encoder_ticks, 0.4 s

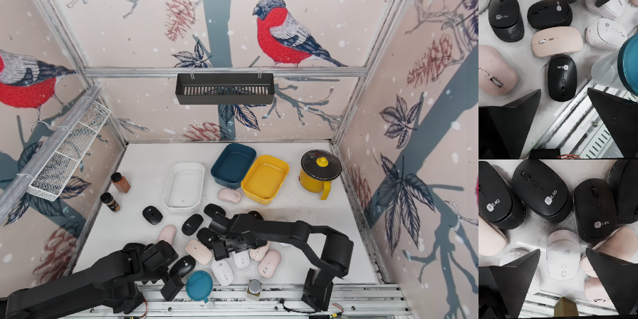R joints 7 96 56 -45 5 44, 153 -54 34, 12 4 -99, 29 -96 0, 74. L joints -12 36 21 -52 -3 -17, 76 174 52, 22 -34 -92, -72 -69 8, 74. Camera -135 -55 878, 65 0 -76, -1 -100 0
2125,3136,2682,1540,2104,2554,74,1908,2453,2290,1455,2019,1851,74

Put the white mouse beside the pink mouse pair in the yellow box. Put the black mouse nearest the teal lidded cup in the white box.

2125,3154,2661,1579,2105,2554,46,1914,2463,2230,1523,2027,1859,75
